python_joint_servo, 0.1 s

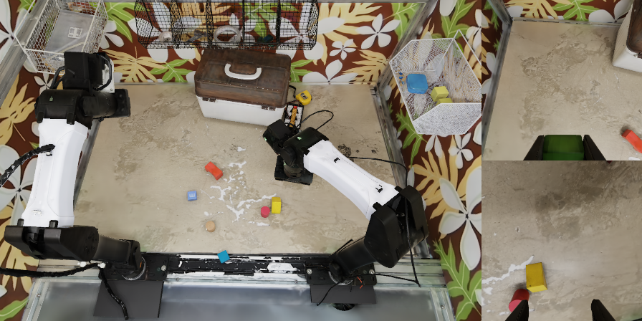R joints 36 87 71 -69 13 46, 246 -167 140, 19 -12 -98, -20 -98 8, 52. L joints -2 82 100 -67 -5 -5, 359 308 335, 65 7 -76, 9 -100 -2, 28. Camera -134 -34 925, 48 3 -87, 2 -100 -2
right.servo_j([0.623, 1.511, 1.240, -1.196, 0.224, 0.811])
right.gripper.move(0.052)
left.servo_j([-0.040, 1.430, 1.749, -1.166, -0.083, -0.085])
left.gripper.move(0.028)

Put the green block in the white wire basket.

right.servo_j([0.668, 1.584, 1.154, -1.112, 0.094, 0.769])
right.gripper.move(0.053)
left.servo_j([0.033, 1.483, 1.880, -1.072, -0.118, -0.035])
left.gripper.move(0.000)
